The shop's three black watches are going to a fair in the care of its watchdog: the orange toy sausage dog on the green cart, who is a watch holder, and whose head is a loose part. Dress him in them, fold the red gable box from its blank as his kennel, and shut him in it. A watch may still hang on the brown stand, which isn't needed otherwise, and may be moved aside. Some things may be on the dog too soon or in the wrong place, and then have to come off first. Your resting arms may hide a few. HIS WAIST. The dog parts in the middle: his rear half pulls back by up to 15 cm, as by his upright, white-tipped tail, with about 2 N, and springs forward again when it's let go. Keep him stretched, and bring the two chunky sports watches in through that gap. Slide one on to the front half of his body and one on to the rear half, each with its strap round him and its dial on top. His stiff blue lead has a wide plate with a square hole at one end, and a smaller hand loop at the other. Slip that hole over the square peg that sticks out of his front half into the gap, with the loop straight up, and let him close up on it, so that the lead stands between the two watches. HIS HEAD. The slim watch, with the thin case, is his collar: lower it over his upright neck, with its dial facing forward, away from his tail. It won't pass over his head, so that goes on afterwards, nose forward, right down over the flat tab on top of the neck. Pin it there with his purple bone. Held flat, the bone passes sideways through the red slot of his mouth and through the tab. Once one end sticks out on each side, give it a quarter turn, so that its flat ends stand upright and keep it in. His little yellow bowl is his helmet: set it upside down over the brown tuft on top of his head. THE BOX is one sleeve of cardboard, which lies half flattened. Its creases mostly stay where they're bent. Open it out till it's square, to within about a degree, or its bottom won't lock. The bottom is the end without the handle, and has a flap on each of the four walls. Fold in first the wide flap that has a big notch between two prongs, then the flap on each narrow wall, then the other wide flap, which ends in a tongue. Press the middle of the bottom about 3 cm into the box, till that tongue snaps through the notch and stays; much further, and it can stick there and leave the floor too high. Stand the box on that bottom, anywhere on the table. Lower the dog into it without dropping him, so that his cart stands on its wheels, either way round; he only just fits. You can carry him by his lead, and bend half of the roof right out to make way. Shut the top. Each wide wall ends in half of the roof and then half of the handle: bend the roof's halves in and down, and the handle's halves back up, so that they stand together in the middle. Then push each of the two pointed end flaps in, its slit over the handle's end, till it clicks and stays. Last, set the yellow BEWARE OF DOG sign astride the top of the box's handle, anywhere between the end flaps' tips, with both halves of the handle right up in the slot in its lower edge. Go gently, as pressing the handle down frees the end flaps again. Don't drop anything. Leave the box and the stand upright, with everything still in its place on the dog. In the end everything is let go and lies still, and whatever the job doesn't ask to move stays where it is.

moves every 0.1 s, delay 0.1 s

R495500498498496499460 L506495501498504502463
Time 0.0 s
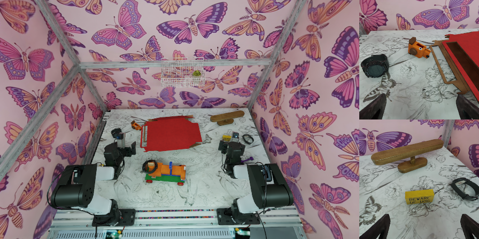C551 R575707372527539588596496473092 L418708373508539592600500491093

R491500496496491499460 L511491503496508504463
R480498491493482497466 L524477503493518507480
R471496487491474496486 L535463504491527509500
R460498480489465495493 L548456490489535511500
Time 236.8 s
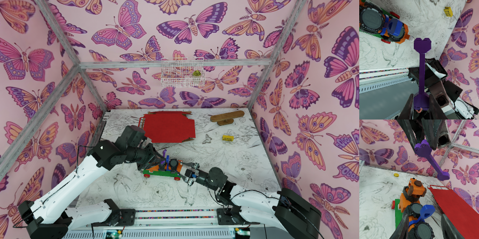C551 R490683319413508548544468584043 L476666316560579513573439530021

R464539507472535508500 L440549472513512546490
R464524509481534512500 L439546477515514545490
R471510508489530515500 L444545484518514541490
R476509505493525514500 L448545489520514538490
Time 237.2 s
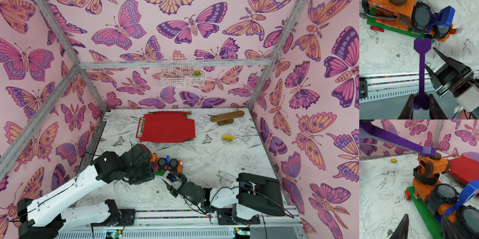C551 R475699316427523564563488576043 L463681305529594516595470509021

R485506504496519511500 L458540497521512531490
R490505504498515509500 L467534503521510525490
R497501505499510507500 L477522514518506518490
R500499505500507505500 L485512521514503512490
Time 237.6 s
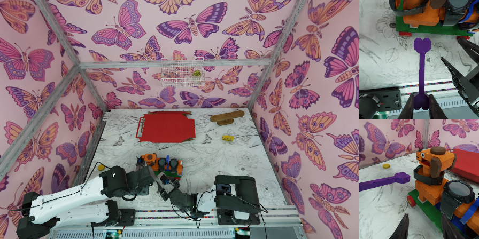C551 R470702316435521573574496567043 L454694301508596528599495489021

R501499504500505503500 L491503526511500507490
R500499503501503501500 L492501526507499506490
R499501502 L492502518505499506490
R499501501 L492502511504500506490
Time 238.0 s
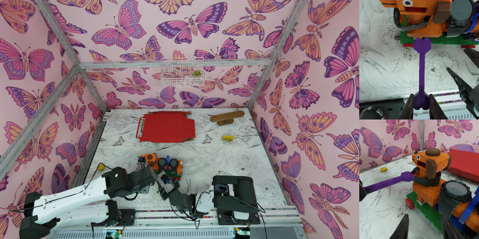C551 R470701317436520574576498565043 L454694308507594535599497490021

L492501506503501506490
R499501501 L491501505503500506490
R499501501 L490502504502499506490
R499501501 L490502504502498506490
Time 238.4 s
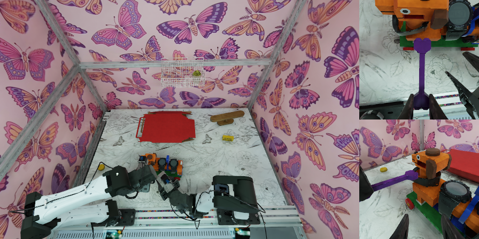C551 R470701317436519575576498565043 L455694308508593535599497487021

R499501501 L490502504502498506490
L490502504502498506490
L490502504502498505490
L490502504502498505490
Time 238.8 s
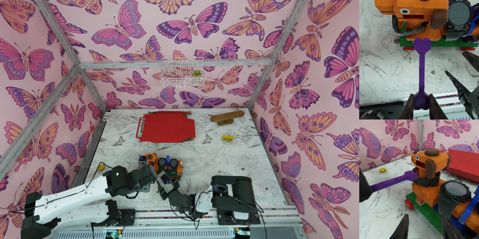C551 R470701317437519575577498564043 L455694308508593535599497487021

L490502504502498505490
L490502504502498506490
L490502504502498506490
L490502503502498505490
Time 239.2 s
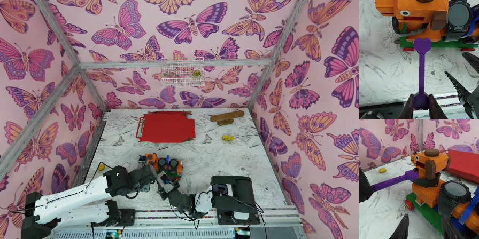C551 R470701317437519576577498564043 L455694308507593536599497488021

L490502502501498505490
L491502502501498505490
L491502502501499505490
L491502502501499505490
L491502501501499505490
L491502501501498505490
L491502501501498505490
L491502501501498505490
L491502501501499505490
L491502501501499505490
L491502501501499505490
L492502505504499504490
L492502512511499504490
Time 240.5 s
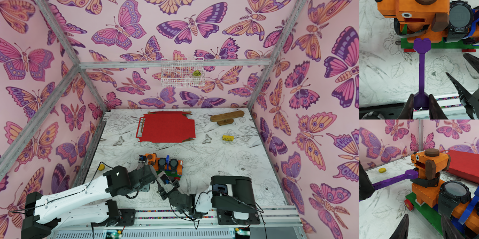C551 R470701317437519576577497564043 L454694309506593537599498488021

L494501515514499504490
L497498513512500502490
L499495510508500500490
L499496506505500500490
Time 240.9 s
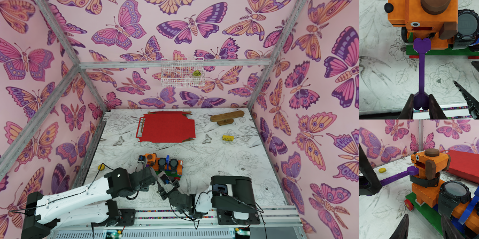C551 R470701317437519576577497564043 L453695312504589545599502488021

L499497504503500501490
L498498502
L498499502
L498499502
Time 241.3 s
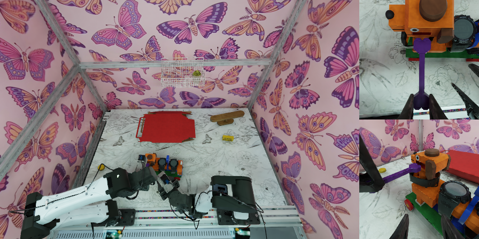C551 R470701317437519576577497564043 L453695313504588547599502488021

L498499502
L498499502
L498499502
L498499502
L498499501
hold
L499499501
L499498502500499501490
L499498502
L500497501
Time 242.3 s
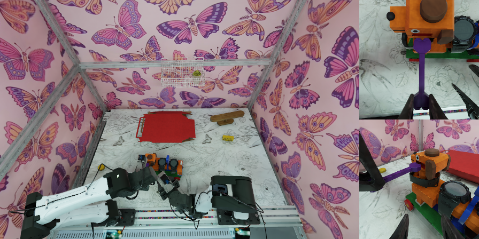C551 R470701317437519576577497564043 L453695313504588547599502488021

L500497501
L500497501
L500497501
L500497501
L500497501
L500497501
L500496501
L500496501
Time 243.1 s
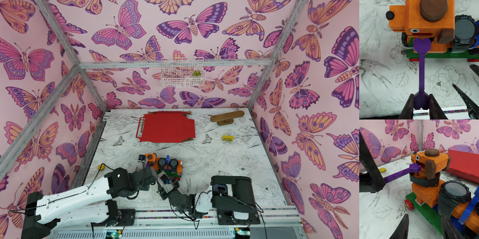C551 R470701317437519576577497564043 L453695313503588547599503488021

L500497501
hold
hold
hold
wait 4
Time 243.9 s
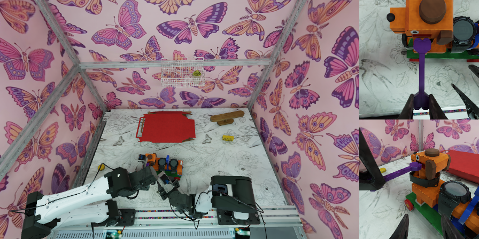C551 R470701317437519576577497564043 L453694313503588547599503488021

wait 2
L500500502499500500490
L500500504
L500500505
L502501504
L503502503
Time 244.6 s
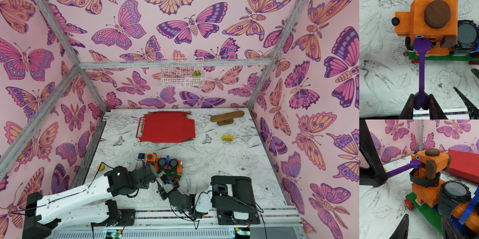C551 R470701317437519575576497564043 L452694314501588547599504489021

L504502503
L505502503
L505502503
L505503503
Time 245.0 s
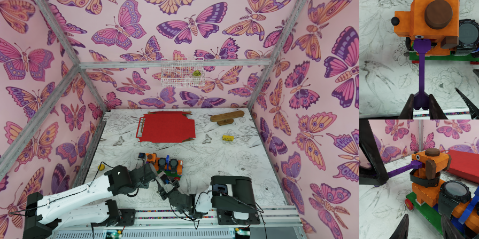C551 R470701317437519575576497564043 L452694315501589546599505489021

L505503503
L504503505
L504503505
L504503507
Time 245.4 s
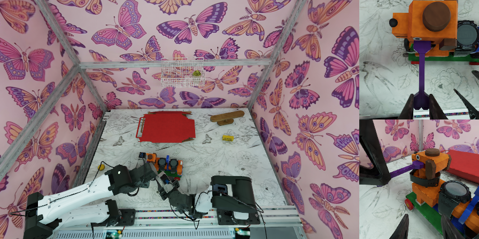C551 R470701317437519575576497564043 L452694316502589546599504488021

L503503507
L503502508
L503502507
L502502505
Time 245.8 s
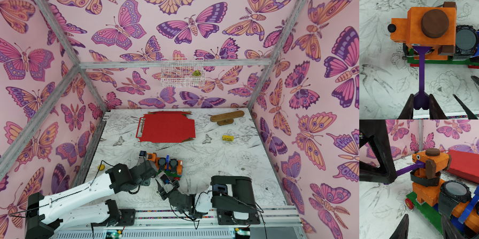C551 R470701317437519575576497564043 L453695318502588547599504488021

L502501502
L502501501
hold
hold
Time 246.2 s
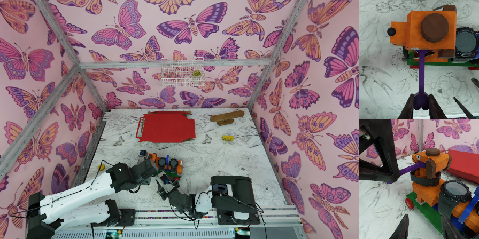C551 R470701317437519575576497564043 L453695319502588547599504488021

hold
hold
hold
hold
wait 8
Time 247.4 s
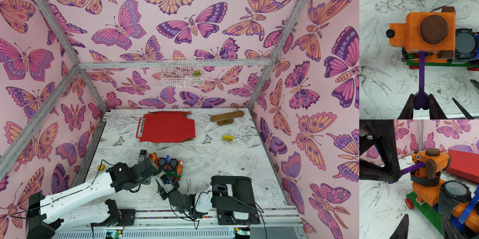C551 R470701317437519575576497564043 L454695319503588546599503489021

hold
L499501501
L499500504
L499500506
L499500507
L500500507
L500499507
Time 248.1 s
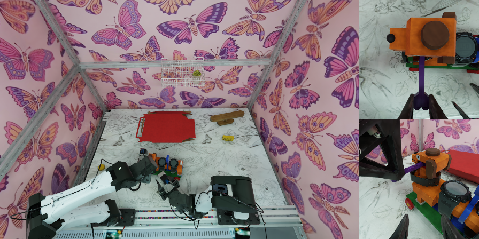C551 R470701317437519575576497564043 L454695321503589546599502489021

L500499509
L500499510
L500499511
L500499511
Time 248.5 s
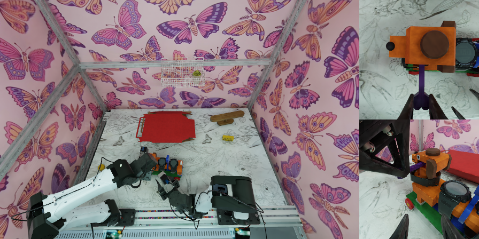C551 R470701317437519575576497564043 L454695324504589546599502489021

L500499512
L501499512
L500498508
L500498508
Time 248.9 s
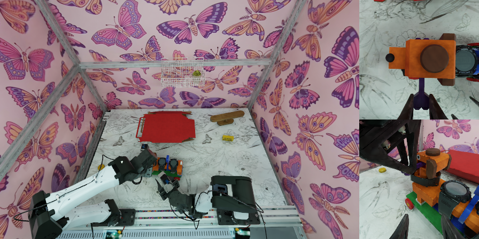C551 R470701317437519575576497564043 L454695327503589546599502489021

L500498508
L500498508
L501498509
L501498509
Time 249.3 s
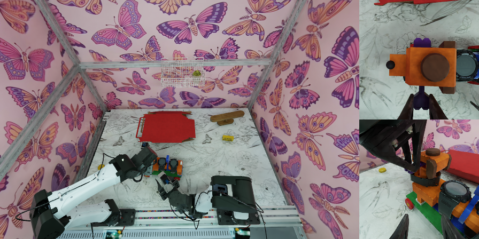C551 R470701317437519575576497564043 L454695329503589545599502489021

L501498509
L502498506
L502497504
L502497502
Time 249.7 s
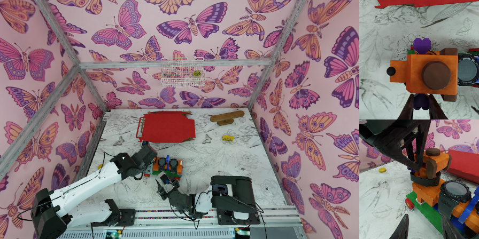C551 R470701317437519575576497564043 L454695330503589545599503489021

L501497502
L501497502
L501497502
L501497502
L501497502
L501497502
L501498502
L501499502
